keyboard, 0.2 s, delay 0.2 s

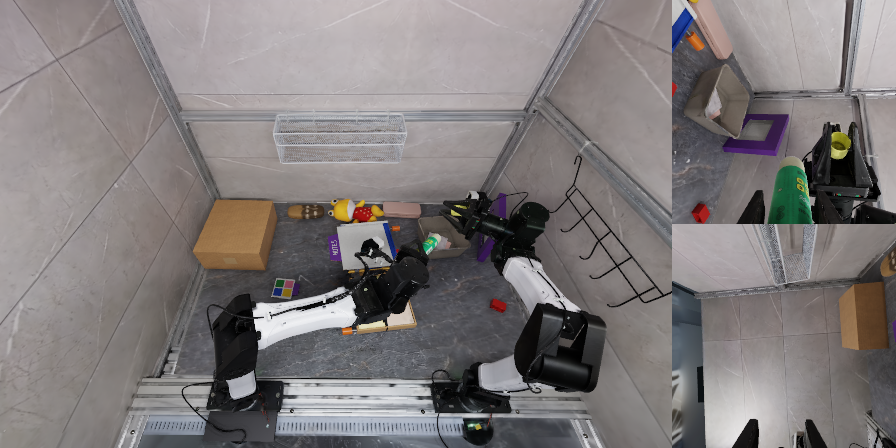R 296 536 508, -87 -4 48, -9 99 -7, 27. L 198 571 402, 45 23 86, 21 -97 14, 29. Camera 892, 0 76 65, 100 0 0

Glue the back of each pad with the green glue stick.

R> x27 L> x29
